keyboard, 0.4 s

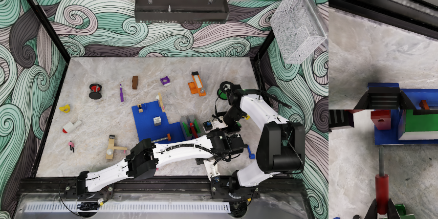R 261 814 327, -19 97 -16, -27 11 96, 14. L 171 827 222, -4 99 16, -96 0 -27, 40. Camera 890, 1 88 48, 100 -1 0

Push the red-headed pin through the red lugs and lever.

R> x14 L> f5 x40
